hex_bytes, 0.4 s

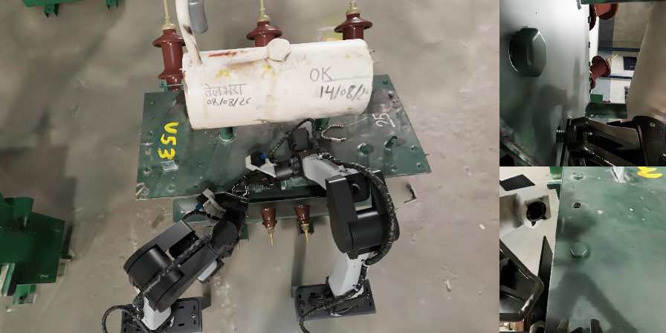R -16 785 284, -91 41 -9, -5 10 99, 15. L -28 779 255, 30 16 94, 4 -99 16, 92. Camera 803, -1 92 38, 100 1 0

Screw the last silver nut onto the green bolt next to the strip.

8317FD7E88038507FAFFF80E7FF8467F67F57F5005
